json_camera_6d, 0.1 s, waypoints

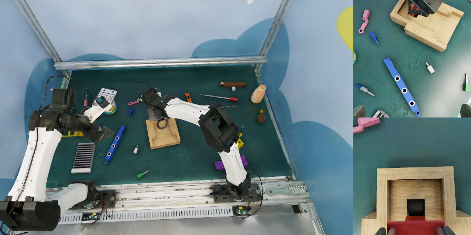R -85 -18 1033, -12 5 99, 98 -17 12, 53. L -279 29 812, 43 9 90, 67 63 -39, 91. Camera 946, 0 -54 -84
{"right": {"position": [-0.085, -0.018, 1.033], "rotation": [-0.178, -0.984, 0.025, 0.977, -0.173, 0.125], "gripper": 0.053}, "left": {"position": [-0.279, 0.029, 0.812], "rotation": [0.599, -0.773, -0.209, 0.674, 0.627, -0.390], "gripper": 0.091}}

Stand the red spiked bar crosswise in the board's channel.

{"right": {"position": [-0.083, -0.015, 1.041], "rotation": [-0.178, -0.984, 0.025, 0.977, -0.173, 0.125], "gripper": 0.042}, "left": {"position": [-0.279, 0.028, 0.812], "rotation": [0.605, -0.766, -0.217, 0.669, 0.637, -0.383], "gripper": 0.091}}
